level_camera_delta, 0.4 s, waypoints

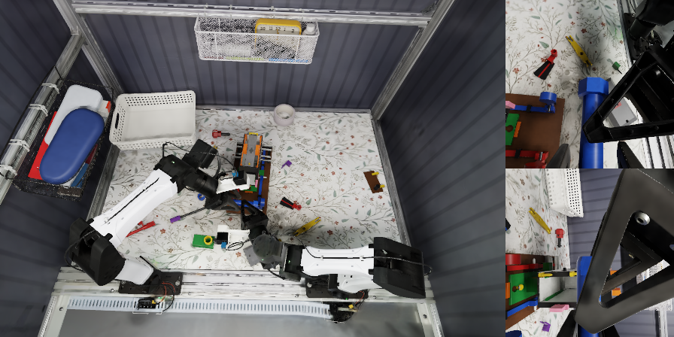R -12 777 300, -41 12 90, 7 -98 17, 18. L -36 771 310, 72 67 -17, -7 -17 -98, 39. Camera 981, 1 88 48, 100 -2 0

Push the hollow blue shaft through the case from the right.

R500500500500500500482 L500507500499500501499
